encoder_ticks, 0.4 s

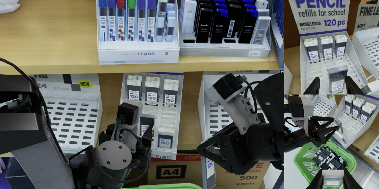R joints 54 34 36 -42 -1 18, 126 -119 167, 41 63 -66, 67 -70 -25, 32. L joints -74 106 23 70 -50 -12, 230 2 88, 91 -39 -14, -39 -92 1, 44. Camera -251 9 717, 67 -1 -74, -1 -100 1
2661,2436,2455,1568,2035,2251,32,1211,3259,2313,2846,1480,1911,44

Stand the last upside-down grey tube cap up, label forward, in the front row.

2661,2436,2455,1568,2035,2251,28,1211,3260,2313,2850,1503,1920,44
